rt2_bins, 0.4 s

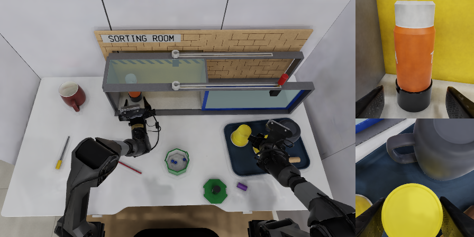R 300 -341 72, 52 -34 -78, -54 -84 1, 52. L 482 167 64, 97 18 -16, 18 -98 1, 65. Camera 2 2 868, 45 -1 -89, 0 -100 1

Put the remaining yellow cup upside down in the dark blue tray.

0 128 129 128 129 127 129 126 128 128 128 128 128 128 87
